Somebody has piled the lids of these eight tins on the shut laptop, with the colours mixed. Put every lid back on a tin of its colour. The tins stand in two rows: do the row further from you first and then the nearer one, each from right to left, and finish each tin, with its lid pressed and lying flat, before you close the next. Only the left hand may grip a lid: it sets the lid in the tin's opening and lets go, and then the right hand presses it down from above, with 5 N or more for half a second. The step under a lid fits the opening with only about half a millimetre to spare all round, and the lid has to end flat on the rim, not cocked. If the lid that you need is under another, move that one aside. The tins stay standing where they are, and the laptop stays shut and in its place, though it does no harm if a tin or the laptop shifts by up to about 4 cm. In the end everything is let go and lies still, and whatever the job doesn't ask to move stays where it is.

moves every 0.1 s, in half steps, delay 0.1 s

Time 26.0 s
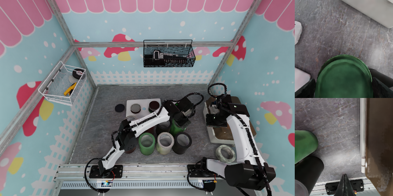C551 R596672335502598521599500487000 L559679347543587525549501413087

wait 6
L500498500
L501498498
L501502498
L501506498499500502500
L501510498
L499514497497500503500
L501518498
L501522498496500505500
L501524498496500505500
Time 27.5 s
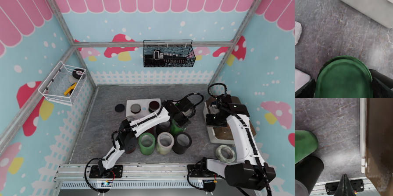C551 R596672335502598521599500487000 L559680347543587525549501413087

L501522498498500506500
L499514497
L499514497
L499514497
L499514497
L499514497
L500514496
L497514497496500505500
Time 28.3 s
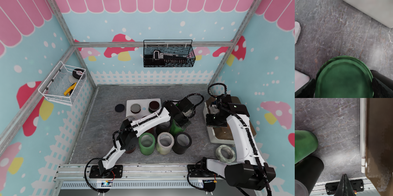C551 R596672335502598521599500487000 L560681347543587525549501413087

L495512496496500505500
L493512495496500505500
L491510495
L491508495
L493508497
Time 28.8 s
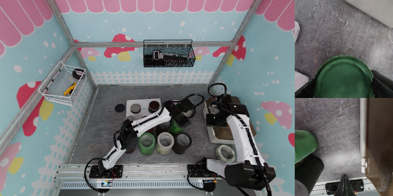C551 R596672335502598521599500487000 L560682347542587524549501413087

L494506498
L498504499
hold
hold
hold
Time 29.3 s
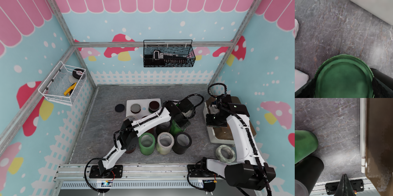C551 R596672335502598521599500487000 L559683347541588524549501413088

hold
R500500500500500500490 L502500501501500498514
L502498501501500498512
L504492501501500496508
L503486503
L503470503505500493500
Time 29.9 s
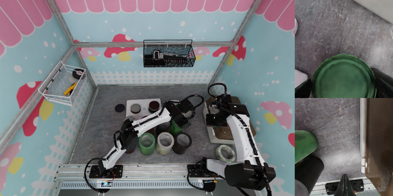C551 R596672335502598521599500487000 L559684347540589523549501413099

L503452503506500490500
L503424503508500484500
L503398503513500477500
L501390513517496472500
L499382523519494467500
R486500503500494500500 L474386535521488467500
R474500507500490500500 L451396543520484469500
R449502515497480501500 L428410552518478475500
R431504523496472500500 L420412561518476477500
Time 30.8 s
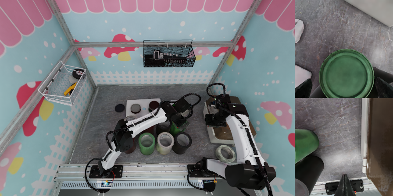C551 R594672335502598521600500491000 L554679347544586527551501414099

R421504527496468500500 L422416562518474477500
R418504528496468500500 L423420556518476477500
R418502528496470500500 L421424553519476479500
R419502531497470501500 L421424553519476479500
R419506531496470500500 L421424553521476480500
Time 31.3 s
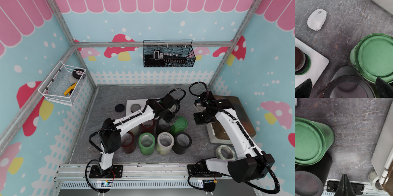C551 R578673339497599517599500516000 L537678355541584535562502422099

R418508528496470500500 L420426552521476480500
R421518527492470499500 L420428552521476480500
R423528526490470498500 L420428552521476480500
R440538522486478497500 L420430552521476480500
R453542516484482496500 L418432552522476483500
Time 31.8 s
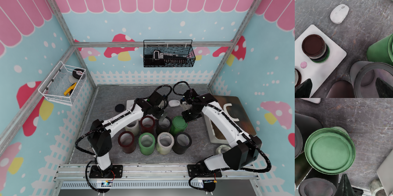C551 R563676344496599510593500536000 L520677363537582543572503431099

R470534510489490496500 L418432550522478483500
R481524505493494497500 L418432550522478483500
R486520503496496500500 L418434550523480485500
R491520501 L419434548523480485500
R494530493490498498500 L421436549523482485500
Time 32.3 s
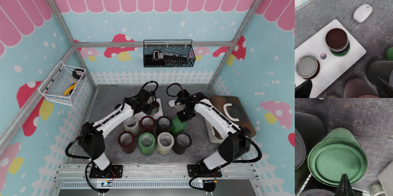C551 R559681346498600505591500541000 L503676370532580550582503443099

R499540485483498493500 L422438547525482486500
R502550477478498491500 L422440547525482484500
R505552472476498491500 L424444546527484485500
R503540475479498492500 L425446548527484485500
R503540475481498493500 L427448549528484487500
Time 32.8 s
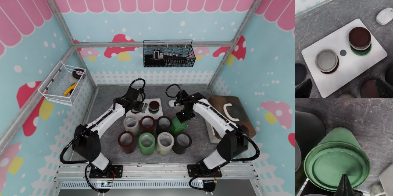C551 R559684346499600502591500541000 L486677378525578557590503456099

R502540477481498493500 L429450550528486487500
R502540477481498493500 L429454550528486487500
R502540477481498493500 L429456550530486488500
R502540477481498493500 L430460548530486490500
R499528485488498498500 L432464549531486491500
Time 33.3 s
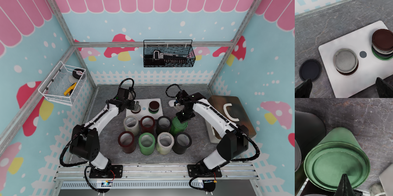C551 R559684346499600502591500541000 L470682385519576562595503468099

R495516492494498500500 L434468549531488491500
R493498495497498501500 L434476549531488493500
R492480499501498503500 L436482550528488494500
R492466499507498505500 L437488553528488494500
R492454499512498507500 L437498553526488495500
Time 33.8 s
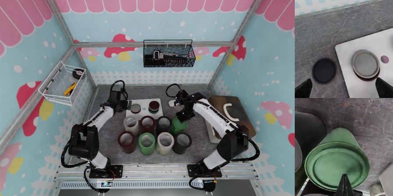C551 R559683346499600504591500541000 L456688390514571569598502478099

R494454493512498507500 L437504553526488495500
R495454492512498507500 L439504553526490495500
R495466492509498505500 L448508551527492497500
R497480492 L454512547527492497500
R497492492 L472496539524496499500
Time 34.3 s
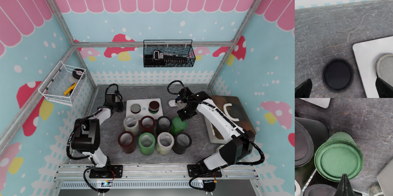C551 R558676347495599511591500541000 L444699395508569571599501488099

R497494492 L481492533522498498500
R496494494 L487486529520500499500
R496494494 L486494525518500498500
R496494494 L488496521515498499500
R495494496 L487492516513500501500
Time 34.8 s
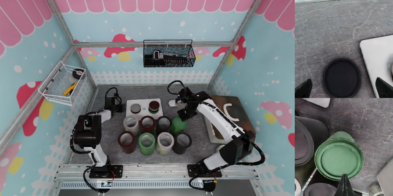C551 R558676346495599511591500541000 L442708396508569572599500489099

R497494497 L490482515513500501500
L490478515511500500500
L490480513511500500500
L491484512509500499500
L490486509507500498500
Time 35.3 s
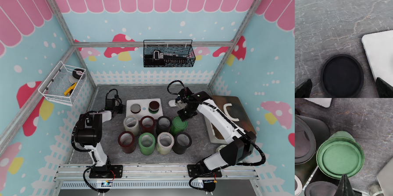C551 R558675346495599511591500542000 L442711395507570571599500489099

L490486509506500500500
L491482512509500499500
L491478512509500499500
L490478513509500499500
L492474516511500500500
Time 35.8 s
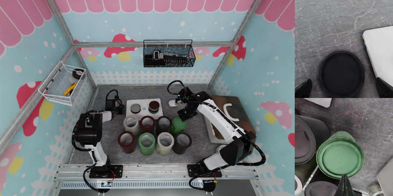C551 R558675346495599511591500542000 L442713394508571570599500489099

L492474516511500500500
L492472516511500500500
L492472516511500500500
L494474515511500500500
L499476513508500501500
L501480509506500500500
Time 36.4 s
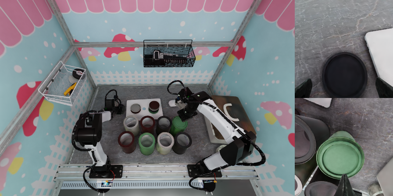C551 R558675346495599511591500542000 L440712395507570571599500490099

L502482507
L502484507
L502484507
L502484505
L500486504
L501490503
L502496501
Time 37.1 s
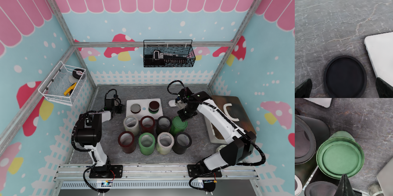C551 R558675346495599511591500542000 L440710396507568573599500490099

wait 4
R504498491502500501500 L503508503
R507494481504498501500 L503514508
R514490463507498505500 L505524515496500500500
R520492450507498505500 L504532517494498500500
R520496450505498504500 L505542515491498501500
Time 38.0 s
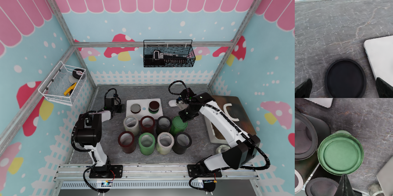C551 R559672343493599515591500542000 L440709398507567574599500490099

R516500459503498503500 L505552504489498502500
R511506466502496501500 L503552499489498500500
R510510469 L501546498489498500500
R508510473 L499540497491498501500
R509510476498498499500 L500538500491498501500
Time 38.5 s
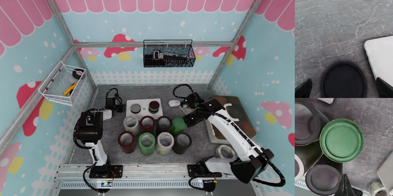C551 R562669336490597520590500543000 L441712400508569572599501489099

R508512479 L501538498492498499500
R509512478 L501540498491498501500
R509510478498498499500 L500542496491498501500
R509512478 L500540496491498501500
R507512481 L499538497492498499500
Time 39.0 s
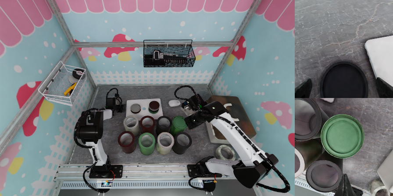C551 R563669333489597522590500544000 L441713400507569572599501489099

R504512489 L501536496492498499500
R503516493494498498500 L501534498492500499500
R503516493494498498500 L501532498492498499500
R502514494 L499532497492498499500
R501508496 L500530494494498500500
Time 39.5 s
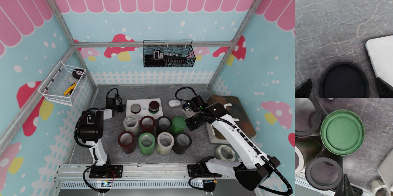C551 R563669332490597521590500544000 L441714400507570571599501489099

L500520494
L500508496
L499506497
L500506496
L500506496
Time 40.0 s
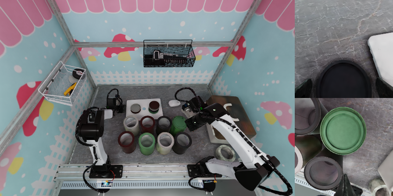C551 R564670331490597520589500545000 L441716400507571570599500490099

L500506494
L500508494
L500506494
L501504498
hold
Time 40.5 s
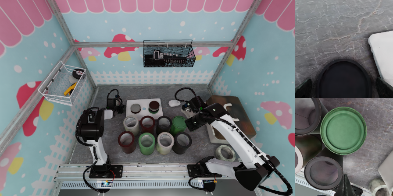C551 R563670331490597520589500545000 L441717399507571570599500490099

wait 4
R499500502500500500507
L500502500
L500502500500500500495
L500500500500500500495
L500500500500500500494
L500500500500500500494
L500500500500500500494
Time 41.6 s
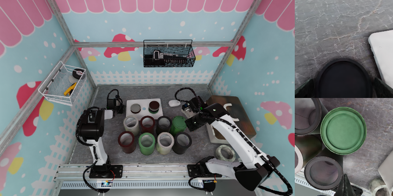C551 R563670331490597520589500545000 L441718399507571570599500490092

L500500500500500500494
L500500500500500500494
L500500500500500500494
L500500500500500500495
L500500500500500500495
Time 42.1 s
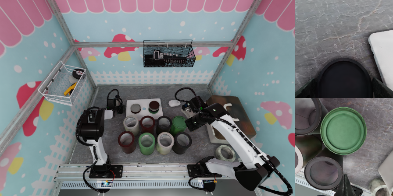C551 R563670331490597520589500545000 L441718399507571570599500490087

R507494503498506499500 L500490500500500500507
R517486507498510499500 L500478500
R533494515496518499500 L506456496498502499500
R547504518494526498500 L512432492497504501500
R542512514494522498500 L527410480497508501500
R529516507494516498500 L539392477501512503500
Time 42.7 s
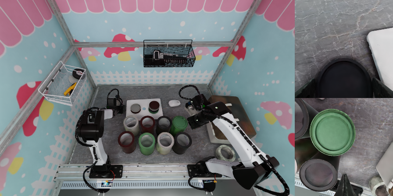C551 R569670334492598520594500535000 L442716398508574567599500489087

R514514501494508498500 L548388471501514503500
R507512498496504499500 L549396468500516504500
R503508499 L547406462497516503500
R503506499 L546412458496516505500
R503504499 L546410458496516505500
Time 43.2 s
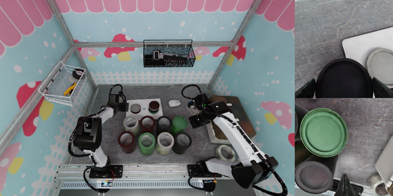C551 R571671335493598519595500532000 L452700393513574566598500480087

R503504499 L547408456496518505500
R503504499 L547406456498518506500
R503504499 L546408453498518506500
L550414449496518505500
L551416447496518505500
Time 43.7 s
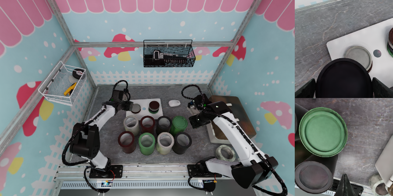C551 R571672335493598519595500531000 L464687386519576562595501469087

L552420443496518505500
L551424440496518505500
L554430437496520505500
L554436437496520505500
L557442436496520505500
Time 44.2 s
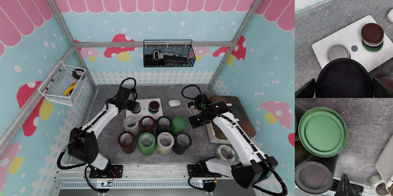C551 R571672335494598519595500531000 L475678379525579556591501458087

L557446436496520505500
L558452434496520505500
L558456434497518503500
L557466436497518503500
L556470438497518503500
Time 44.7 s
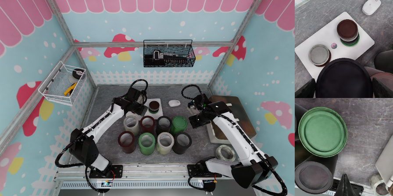C551 R571672335494598519595500531000 L492673366531582547582502442087

L555476440497518503500
L558480443497518503500
L560490444495518502500
L561498447494516504500
L557504452494516504500
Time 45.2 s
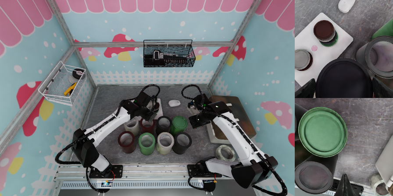C551 R571672335494598519595500531000 L506672354536584540572502430087

L553504458495514502500
L539498470497510501500
L532496478498508499500
L526492482500506500500
L523492485500506500500
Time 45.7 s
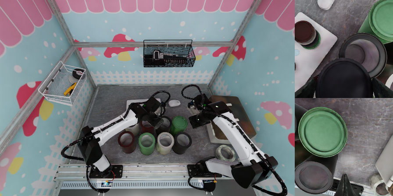C551 R571672335494598519595500531000 L517676347538586533564501423087

L522490487
L518488492501504498500
L513486494
L510486495
L511488494501502498500
